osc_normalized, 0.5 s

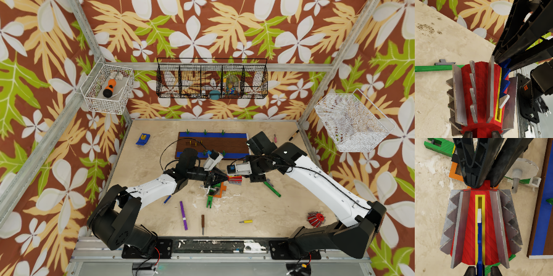R 240 -92 213, 22 32 -92, 96 12 27, 12. L 240 -14 181, 0 -96 -27, -86 -13 49, 16. Camera -109 64 874, 63 0 -78, 0 -100 1

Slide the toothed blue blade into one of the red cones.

[-0.005, -0.061, 0.014, 0.000, 0.000, 0.000, 0.75, 0.000, -0.002, -0.001, 0.000, 0.000, 0.000, 1.00]
